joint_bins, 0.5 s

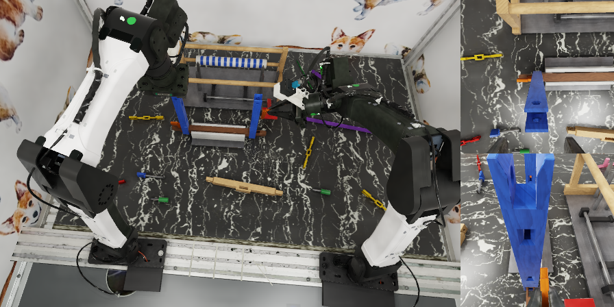R joints 19 112 80 -28 -57 -61, 389 -53 147, 4 88 -47, 100 0 8, 6. L joints -19 103 112 -85 -4 -17, 360 203 246, 25 0 -97, 1 -100 0, 45. Camera -33 35 801, 40 3 -92, 8 -100 1

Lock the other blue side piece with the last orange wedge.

129 132 123 136 128 127 0 129 129 128 128 128 129 129
